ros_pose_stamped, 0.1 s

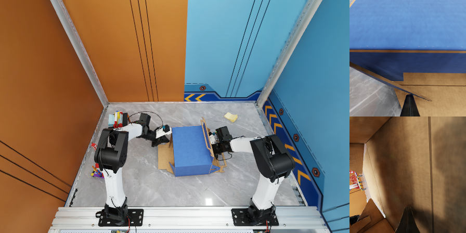R 321 -89 14, 11 74 -66, -7 -66 -75, 0. L 381 101 52, 5 -80 -60, -100 -6 0, 0. Camera -135 49 875, 65 1 -76, 0 -100 -1
right_pose: {position: {x: 0.3213, y: -0.0885, z: 0.0139}, orientation: {x: -0.910, y: 0.057, z: -0.036, w: 0.410}}
right_gripper: {position: 0.0000}
left_pose: {position: {x: 0.3813, y: 0.1015, z: 0.0523}, orientation: {x: 0.651, y: -0.614, z: 0.324, w: 0.306}}
left_gripper: {position: 0.0000}

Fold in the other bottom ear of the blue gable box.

right_pose: {position: {x: 0.3173, y: -0.0895, z: 0.0052}, orientation: {x: -0.915, y: 0.065, z: -0.026, w: 0.397}}
left_pose: {position: {x: 0.3769, y: 0.0921, z: 0.0533}, orientation: {x: 0.655, y: -0.612, z: 0.324, w: 0.302}}
left_gripper: {position: 0.0002}
